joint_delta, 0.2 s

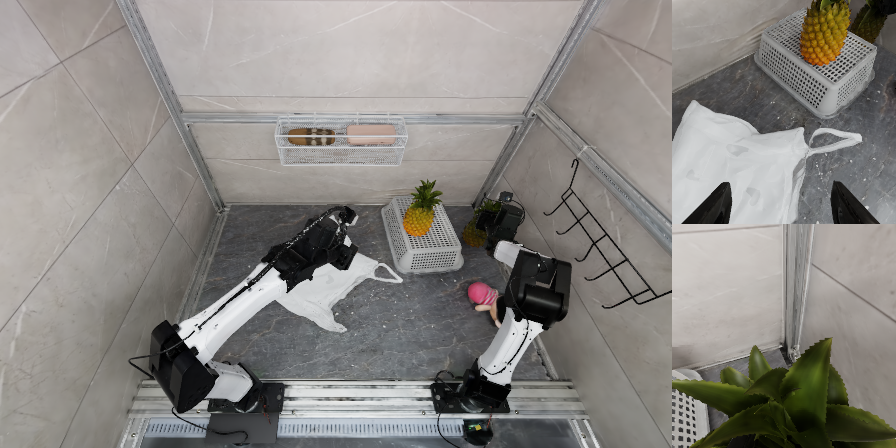R joints -19 116 73 23 1 -1, 556 -501 165, 89 -32 -33, -34 -94 0, 30. L joints -40 80 74 -29 -2 -1, 327 35 286, 64 -50 -58, -62 -79 -1, 62. Camera -120 68 897, 65 0 -76, 0 -100 1

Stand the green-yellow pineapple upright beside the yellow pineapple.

R499448483468499499470 L500500500500500500501
